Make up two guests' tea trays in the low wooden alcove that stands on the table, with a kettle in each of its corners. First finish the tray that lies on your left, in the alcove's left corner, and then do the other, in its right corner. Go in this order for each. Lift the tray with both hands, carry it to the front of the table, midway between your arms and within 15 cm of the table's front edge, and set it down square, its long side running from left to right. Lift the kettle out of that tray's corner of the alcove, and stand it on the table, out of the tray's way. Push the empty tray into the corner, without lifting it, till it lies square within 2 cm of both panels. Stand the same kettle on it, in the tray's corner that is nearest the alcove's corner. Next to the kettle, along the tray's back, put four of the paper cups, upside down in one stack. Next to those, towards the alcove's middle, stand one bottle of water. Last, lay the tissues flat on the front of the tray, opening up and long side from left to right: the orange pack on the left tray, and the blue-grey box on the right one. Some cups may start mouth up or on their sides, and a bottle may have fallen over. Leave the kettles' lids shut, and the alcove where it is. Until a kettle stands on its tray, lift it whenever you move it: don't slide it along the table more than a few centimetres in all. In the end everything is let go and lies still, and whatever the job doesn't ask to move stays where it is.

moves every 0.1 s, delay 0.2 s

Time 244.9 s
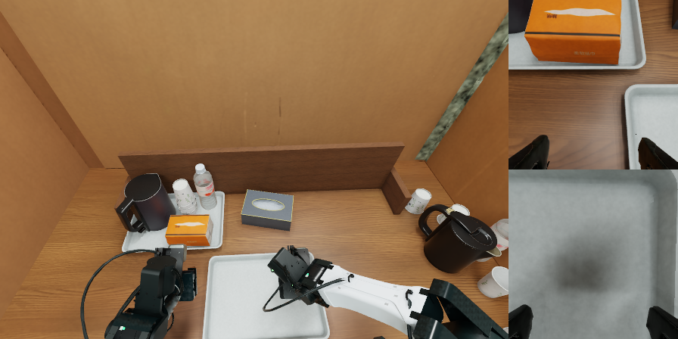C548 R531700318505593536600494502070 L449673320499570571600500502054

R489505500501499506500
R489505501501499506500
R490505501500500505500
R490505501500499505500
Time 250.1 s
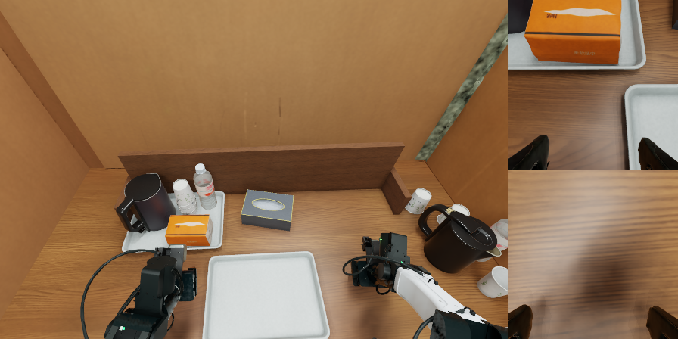C548 R586704326504592538600498495070 L449673320499570571600500502054

R530506502498492502500
R529506503498493503500
R529506502498493503500
R528506501499494503500
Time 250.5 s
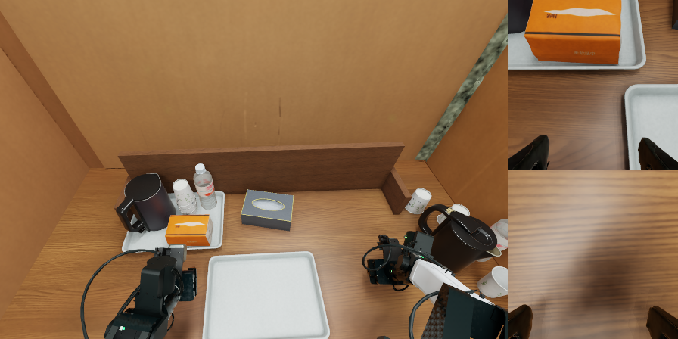C548 R601704328504593537600497496070 L449673320499570571600500502054

R528507501499494504500
R527507501499494504500
R526507502499494504500
R521507502499495504500
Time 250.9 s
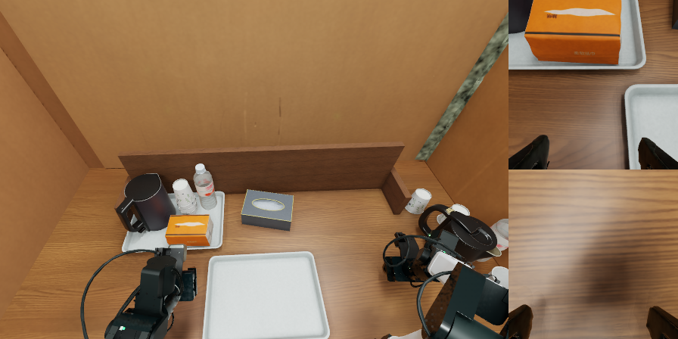C548 R613704329504593537600497497070 L449673320499570571600500502054

R517508501499495504500
R492506500501495504500
R469503500503495503500
R466503498503497503500
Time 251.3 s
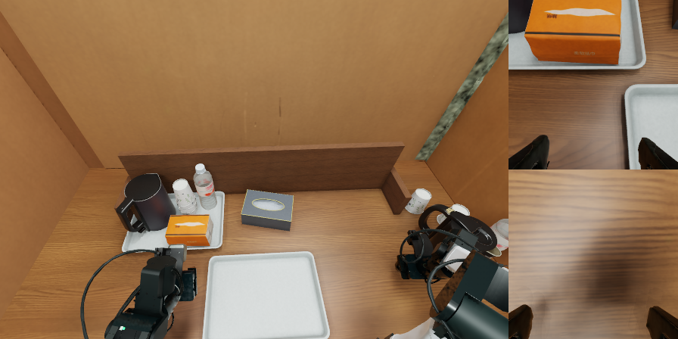C548 R621703330504593537600497499070 L449673320499570571600500502054

R460503499503498504500
R460505499502500505500
R454507499502501506500
R455507500503502506500
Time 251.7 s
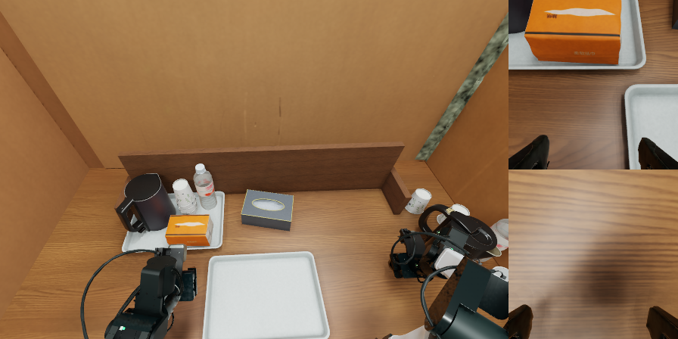C548 R614702332504591542600494503070 L449673320499570571600500502054

R457508501503503505500
R458509501502503505500
R471510496499504505500
R475510497499504505500
